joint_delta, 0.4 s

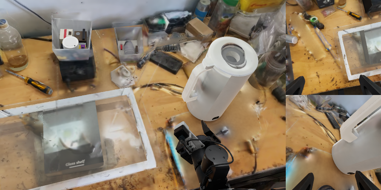R joints 4 89 13 58 3 -43, 362 -289 78, 95 1 -32, 23 -73 65, 71. L joints 12 76 99 -83 6 12, 276 356 310, 49 2 -87, -1 -100 -3, 92. Camera 8 -26 893, 51 -12 -85, -7 -99 10

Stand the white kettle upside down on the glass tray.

R490573561605451363499
